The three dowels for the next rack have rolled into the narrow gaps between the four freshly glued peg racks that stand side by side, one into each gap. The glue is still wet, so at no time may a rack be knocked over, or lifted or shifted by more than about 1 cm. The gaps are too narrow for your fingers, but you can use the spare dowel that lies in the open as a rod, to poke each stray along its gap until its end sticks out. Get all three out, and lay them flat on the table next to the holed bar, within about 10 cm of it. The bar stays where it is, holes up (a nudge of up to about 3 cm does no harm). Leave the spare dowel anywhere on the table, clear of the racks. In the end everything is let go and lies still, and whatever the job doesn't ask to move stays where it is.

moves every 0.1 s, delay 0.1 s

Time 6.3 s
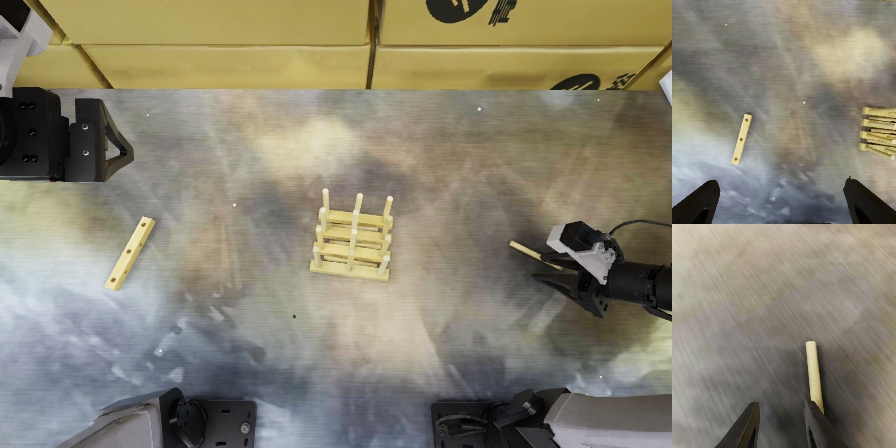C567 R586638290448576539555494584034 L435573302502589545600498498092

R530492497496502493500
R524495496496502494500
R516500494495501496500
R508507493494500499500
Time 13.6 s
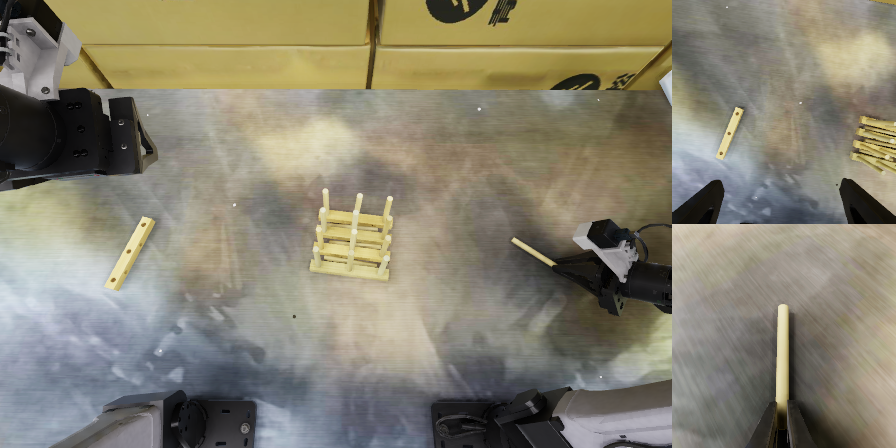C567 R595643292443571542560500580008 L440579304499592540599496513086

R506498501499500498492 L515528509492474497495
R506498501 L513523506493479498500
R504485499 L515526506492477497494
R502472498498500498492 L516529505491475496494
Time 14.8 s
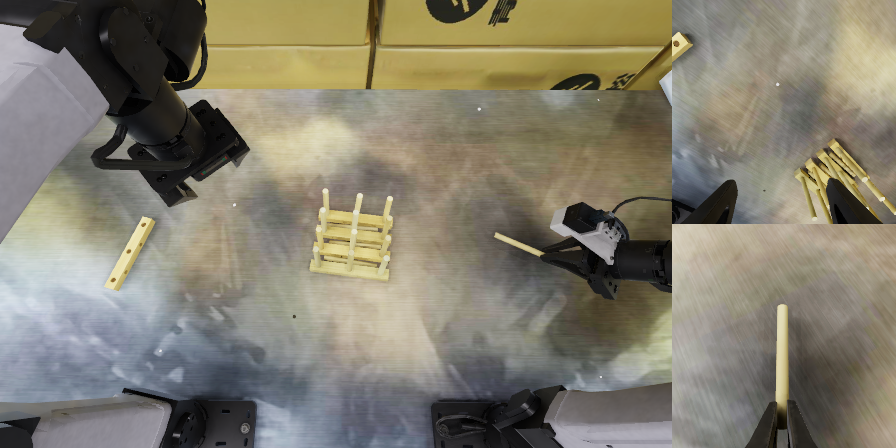C567 R584635295446579530546497589008 L459601311499599517576490564065

R479492511500490481492 L524529502491480491500
R480493511501491481492 L524527503492480490495
R477493512502490481492 L525529503492480490495
R480493511502490483492 L522527501492483491500
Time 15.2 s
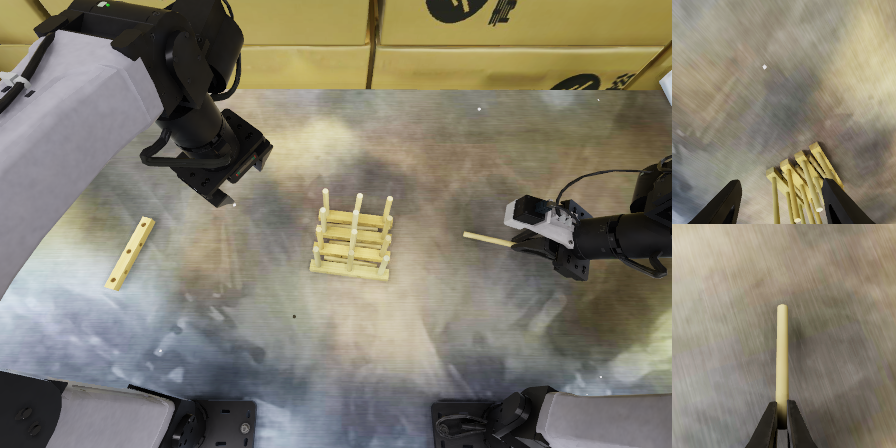C567 R574633298453585524532491594008 L466608314505599512563487577060

R477490513504490483492 L524529501492482491494
R477490515506491483492 L525529502493481490494
R480490515507493485492 L523526500493483491500
R481492513506496489492 L523528501493483490495
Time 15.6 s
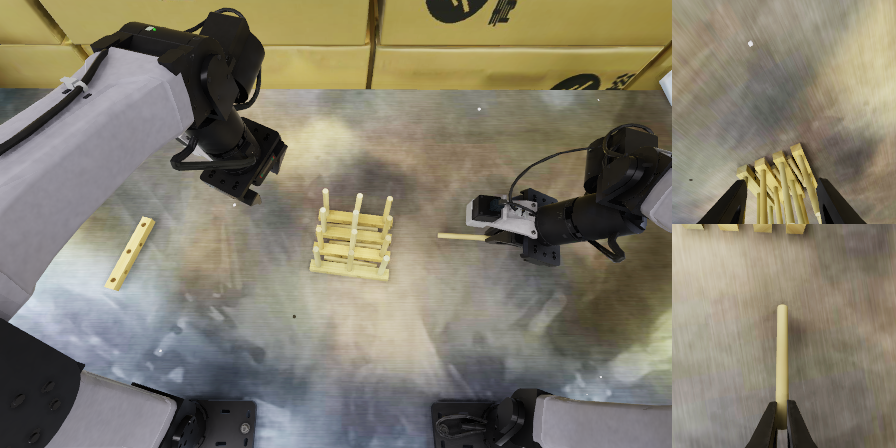C567 R562632302460590517513487598008 L473616316513599511546484587052

R488497510504500492492 L522527502494483490495
R489499508503502493492 L521526501494484491500
R492498507503502494492 L517521499494488493500
R494499506502502495492 L514519498495489494494
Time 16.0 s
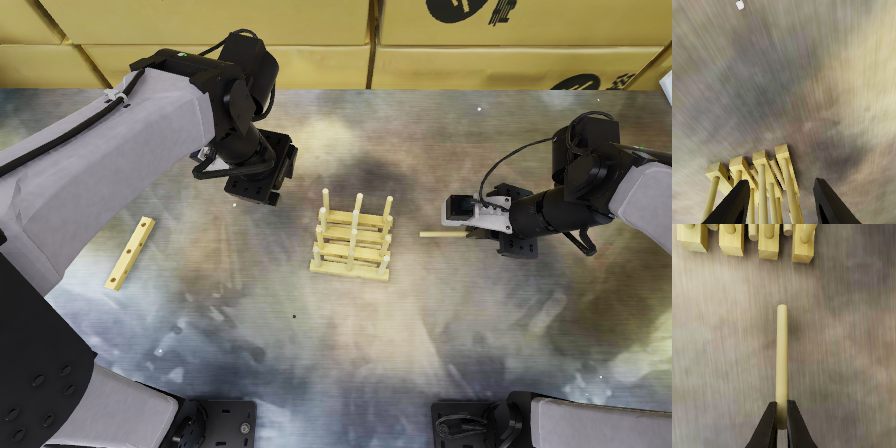C567 R556632303462591516508486599008 L478622318519597511532483593048

R496500506501502496492 L511518495494490495494
R496501506500502496492 L510519493494491496500
R496502506500501497492 L510518493494493497500
R496503506499501497492 L509518492494494497500
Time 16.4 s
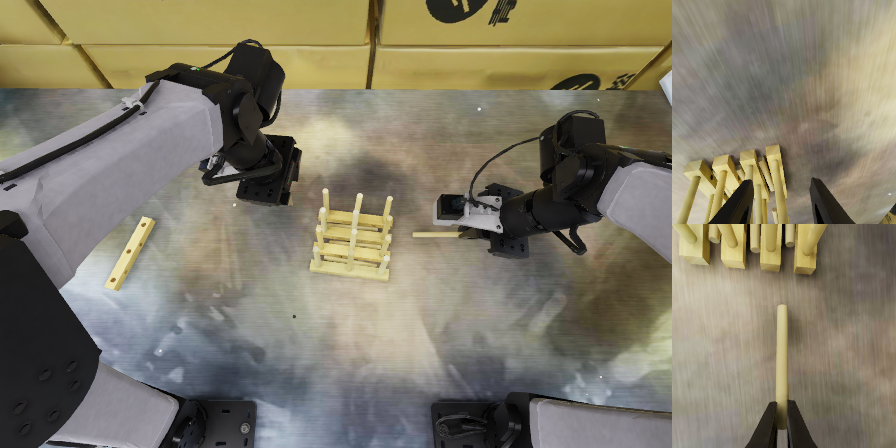C567 R553633303462591515508487599008 L481625319523596512522482596043

R496503506499501497492 L508517492494494498500
R495501506500501498492 L506517491493495498500
R496499506500501499492 L505516489493496499500
R498498507 L503515489493498499500
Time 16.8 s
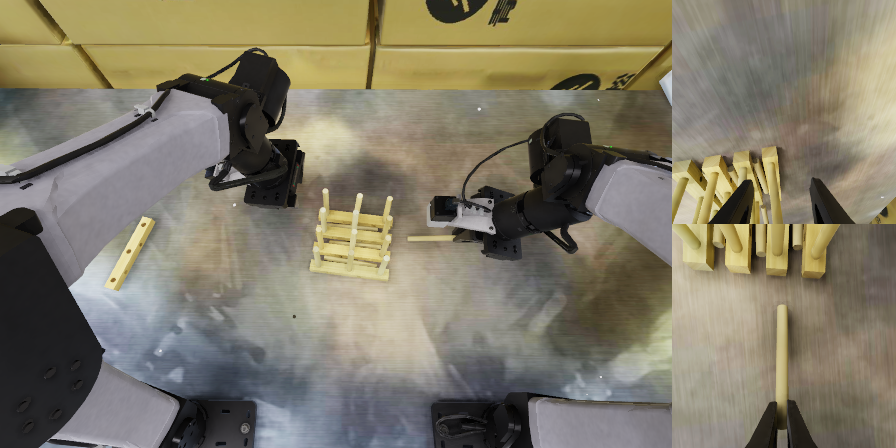C567 R551635302461591511508492599008 L483628319525596513516482597043

R498497507 L502513489493499500500
R498495508502501498492 L502511490494499500500
R499495508503501498492 L502510490494499500500
R499495508503501498492 L502510490494500500500
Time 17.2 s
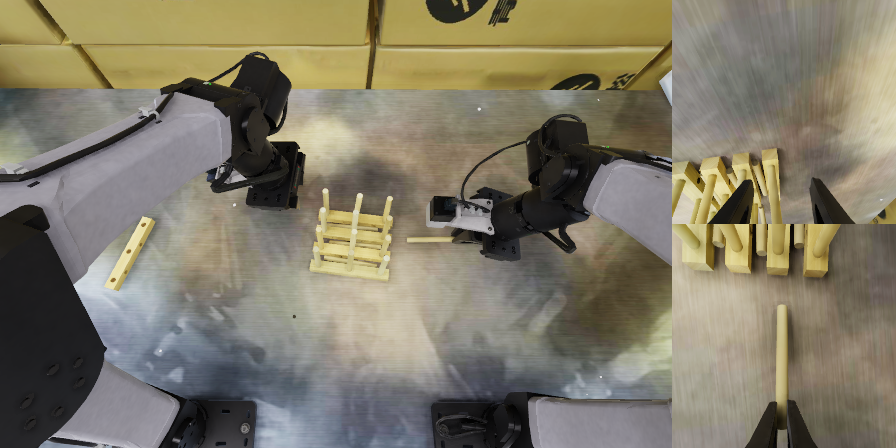C567 R550636302461591510509493599008 L483629319525596513514483597043

R499495508503501498492 L502510489494500500500
R499495508503500498492 L502510489494500500500
R499495508503500498492 L501510489494500500500
R499495508503500498492 L501510488494500500500
R499495508503500498492 L501510488493500501500
R499495508503500498492 L501509489494500501500
R500495508503501498492 L501509489494500500500
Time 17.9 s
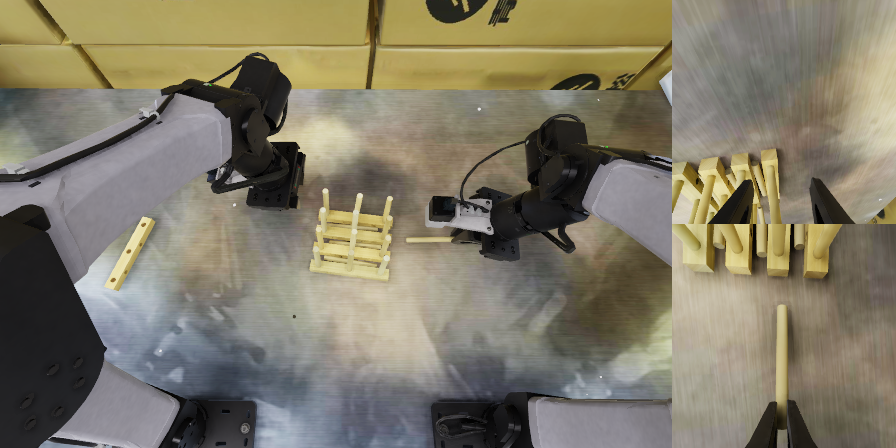C567 R550636302461591510509493599008 L483629319526596513514483597043

R501495508503501498492 L502509490494500500500
R502495508503501498492 L502509489494500500500
R503495507503501498492 L501509489494500501500
R503496507503500498492 L501509489494500501500
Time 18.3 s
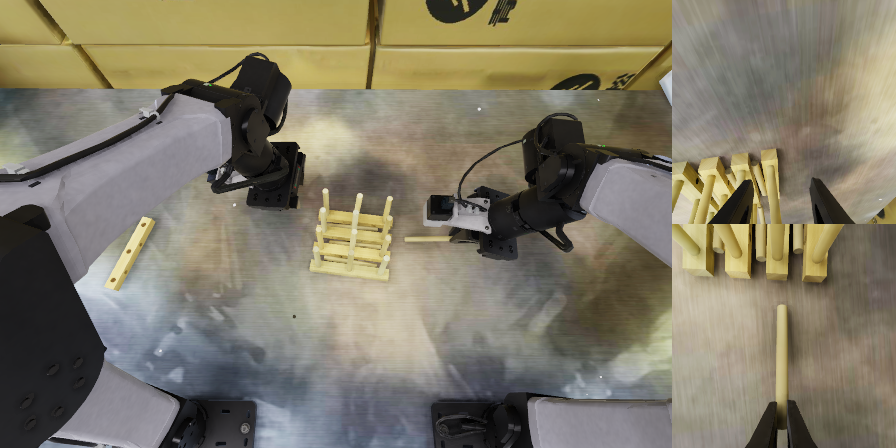C567 R549635302461591510509493599008 L483629319526596513514483597043

R503496506503500498492 L501509489494500501500
R503496506503500498492 L501509489494500501500
R503496506503500498492 L501509489494500501500
R503496507503500498492 L501508491494500500500
R503496506503500498492 L500506492495500500500
R503497506503500498492 L499504493496500500500
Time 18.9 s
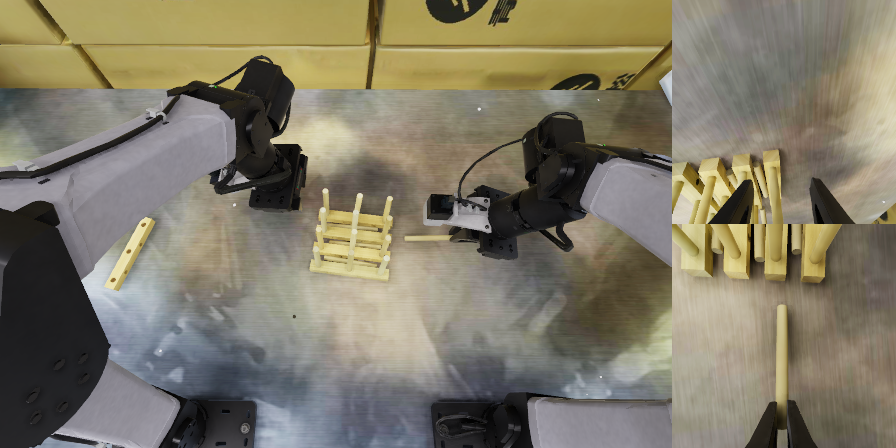C567 R549635303461591510509493599008 L484630319526596512514484598043

R502497505 L499502493497500500500
R502497504 L498502493497500500500
R502497504 L498502493497500501500
R503497504 L498501494
R503497504 L498501495
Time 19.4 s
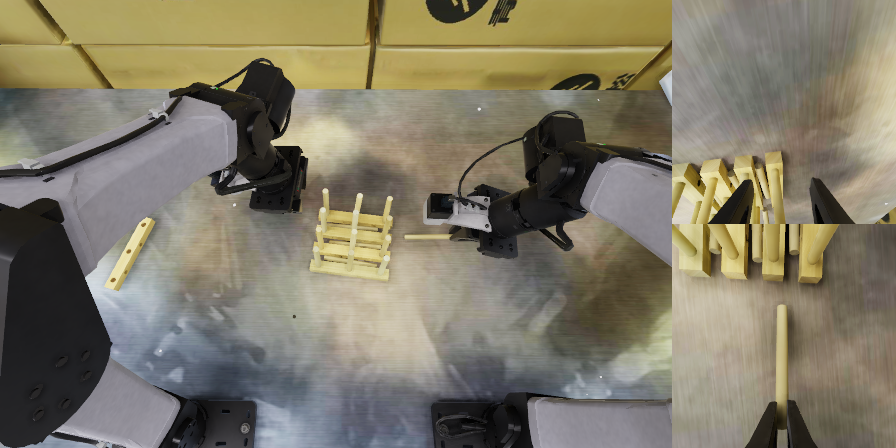C567 R549635303461591511509492599008 L484631318526596511514485598043

R503497504 L498501495
R500497505501502498492 L499501495
R498497506501503498492 L499501495
R494497508500503498492 L498501495
R492497509500503498492 L498501495
R495497509500503498492 L498501495
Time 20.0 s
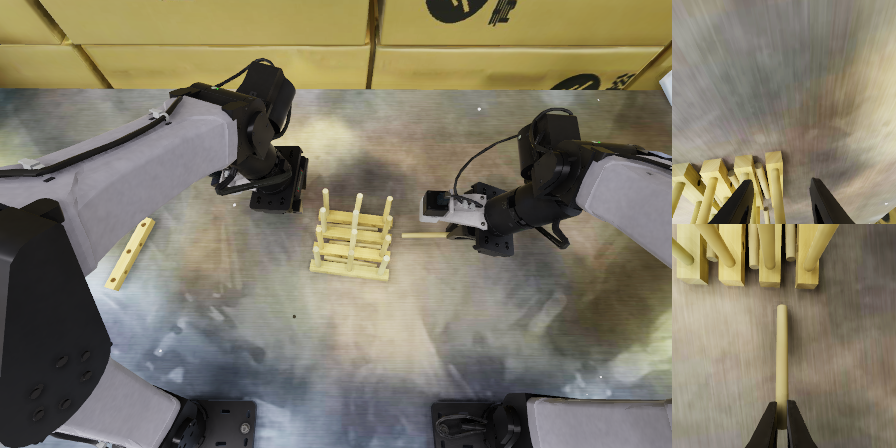C567 R548634304461592511510492599008 L484631318526596511514485598043

R495500506499503499492 L498501495
R496502504498502499492 L498501495
R494503503 L498501495
R495502503 L499500496
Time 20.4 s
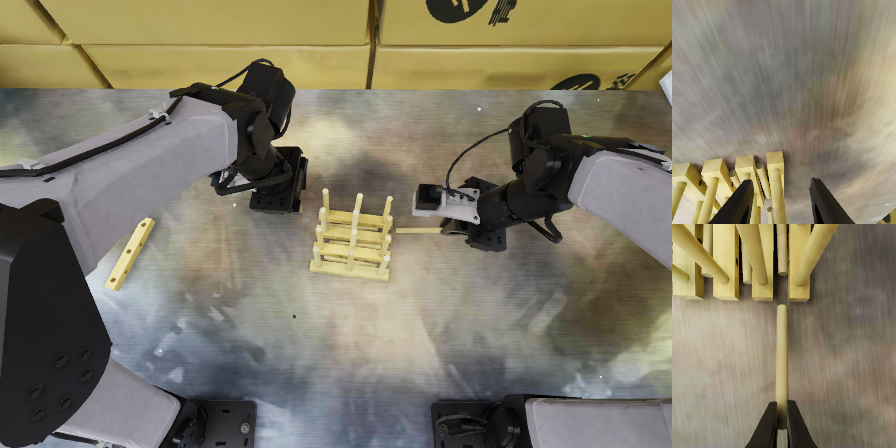C567 R545633305461592511511493599008 L484631318526596510514486598043

R495503502498501500492 L499500497
R496504501498500500492 L499500497
R497504501 L499500497
R498503501 L499500498
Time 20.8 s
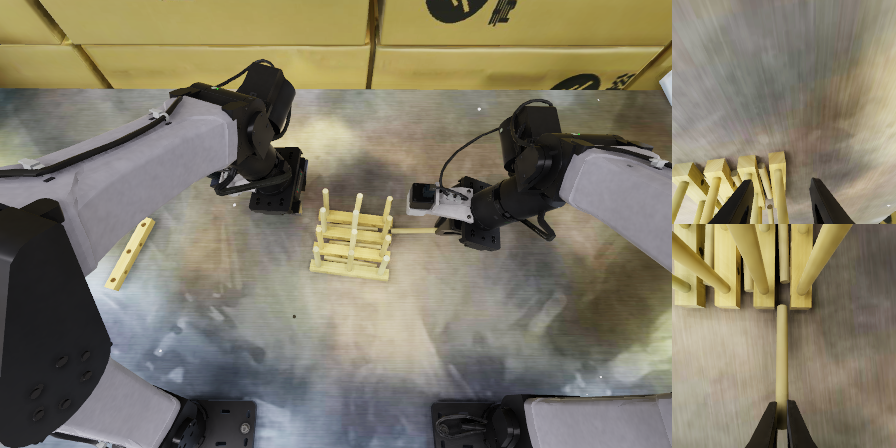C567 R543634305461592509511495599008 L484631318526596510514486598043

R499502501 L499500498
R500502501 L499500498
R500502501 L499500497
R500502502 L499500498
R500502501 L499500498
R500502501
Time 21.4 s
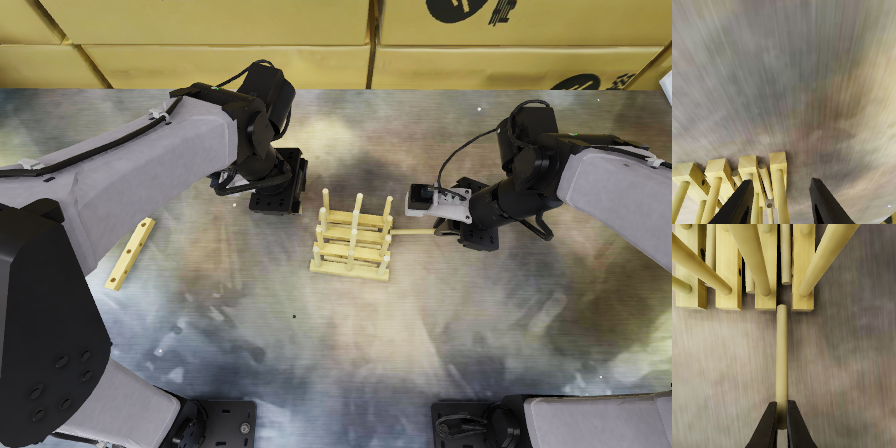C567 R543634305461592509511495599008 L484631317525596509514487598043

R500501502
hold
hold
hold
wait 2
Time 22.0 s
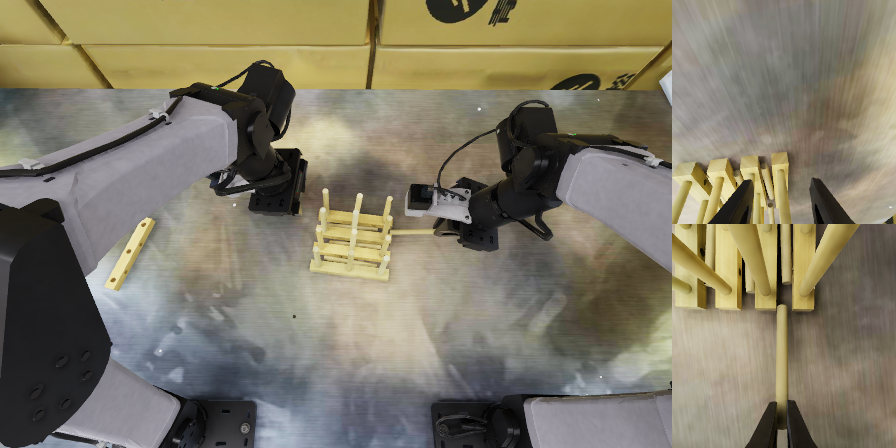C567 R543635305461592508511495599008 L484631317525596509515487598043

hold
hold
hold
hold
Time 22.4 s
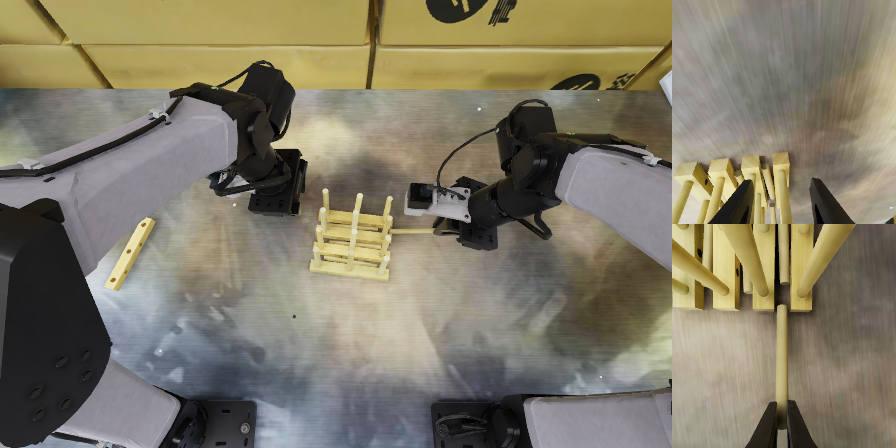C567 R543635305461592509511495599008 L484631317525596508515488598043

hold
R497501500498502500492 L502507498498499501500
R493501501497503500492 L505514496495498502500
R487501502495504500492 L507524493492498503500
R484502503495504500492 L507530491490500504500
R482501502495504500492 L504525493492500503500
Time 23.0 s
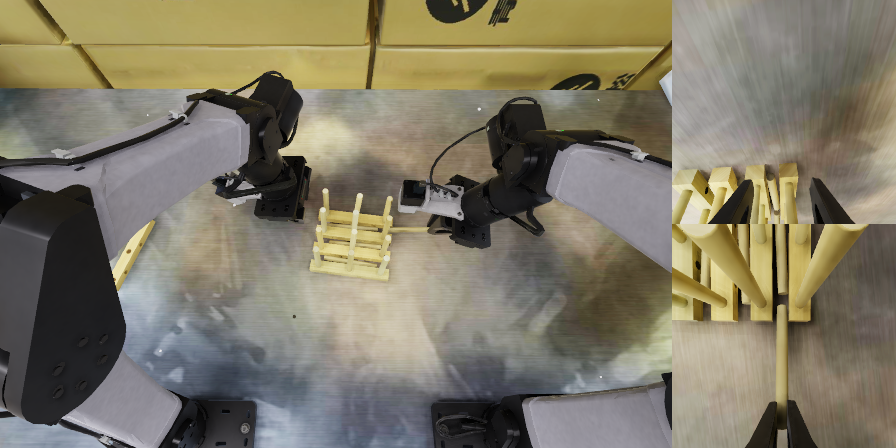C567 R540635306461592507512498599008 L485637315523597502514494599043

R482501501495504500492 L502518496495500503500
R482501501495504500492 L501506500
R482501502495503500492 L502501502
R482501502495503500492 L501499502
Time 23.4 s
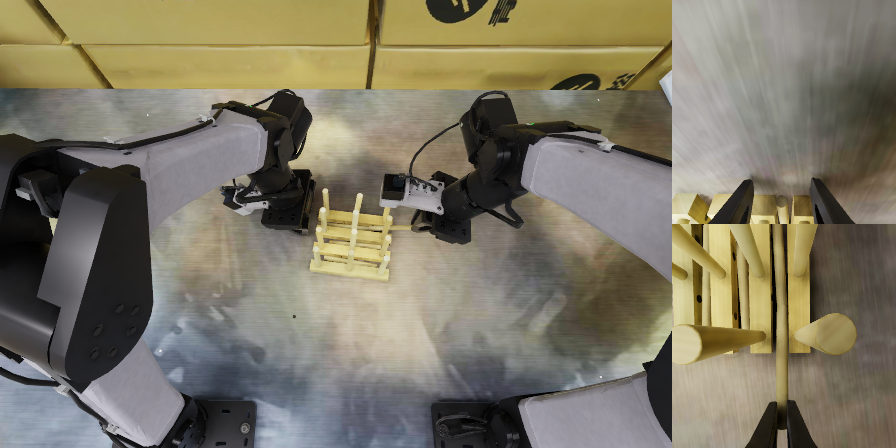C567 R534635307460592504514501599008 L485643313521598495515502599043

R481501501495503500492 L501499503
R484500500496502500492 L501499503
R486500499497501500492 L501499503
R499494496502498500492 L501499503
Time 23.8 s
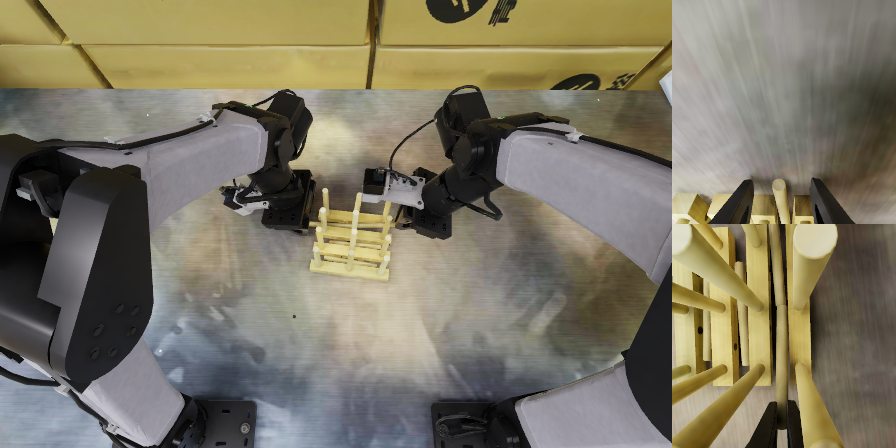C567 R526635309460592502515505599008 L486643313521598495515502599043

R510488493506496500492 L501499503
R523486492509494500492 L501499503
R532485489512492499492 L501498503
R542490487512493498492 L501498502
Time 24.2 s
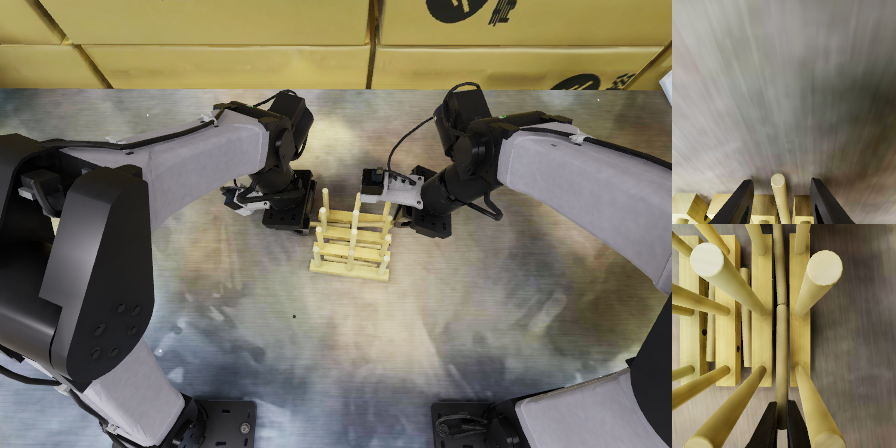C567 R527633309459591505512500599008 L486643313521598495514502599043

R545496485510493497492 L500499502
R543500482509493497492
R538501481508494497492
R527500482506494497492
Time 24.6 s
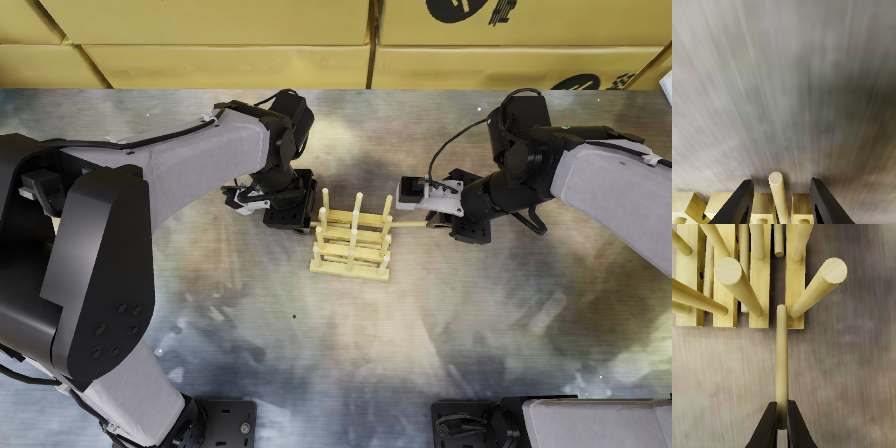C567 R539631307461591512510491599008 L486643313521598496514501599043

R517502480504496498492
R511505478501497499492
R510508475499499499492
R509506479
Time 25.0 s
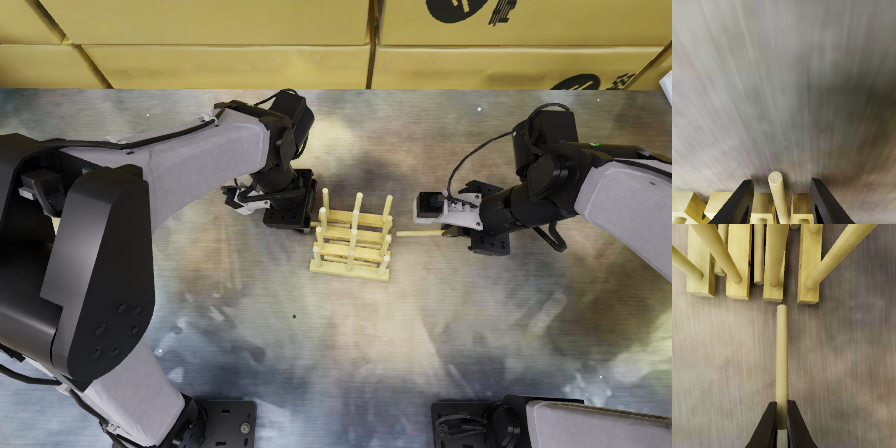C567 R545632303462591514507488599008 L486643313521598496514501599043

R508504481499500499492
R507503484
R503502487499501500492
R499502487498502500492
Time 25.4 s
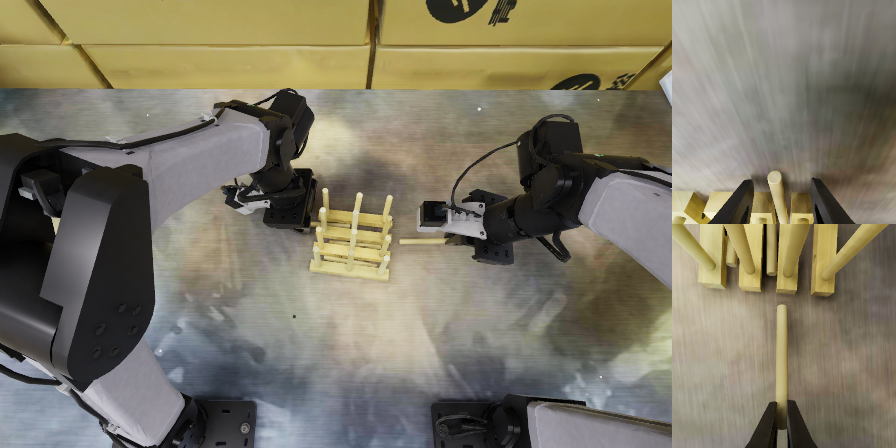C567 R547633300462592513507489599008 L486643313521598496514501599043

R496502488497502500492
R497502488497502500492
R497503489
R499503489
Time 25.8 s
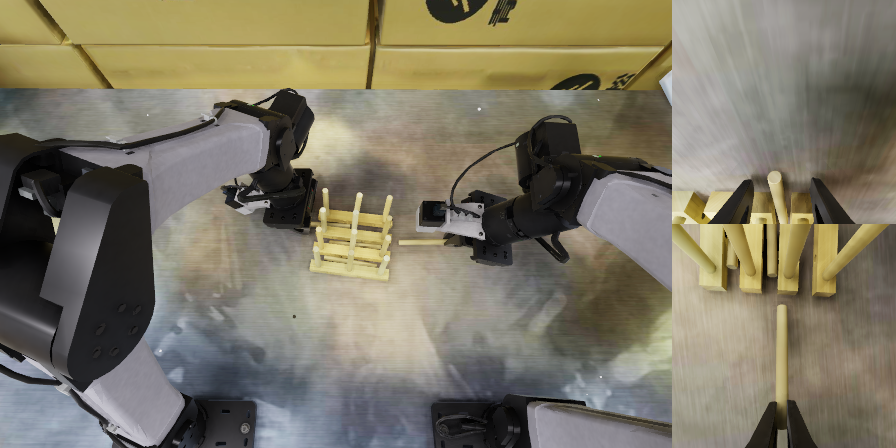C567 R546633300462592512509490599008 L486643313521598496514501599043

R500503489
R500503490
R500503490
R500503490
R500503489
R500503489
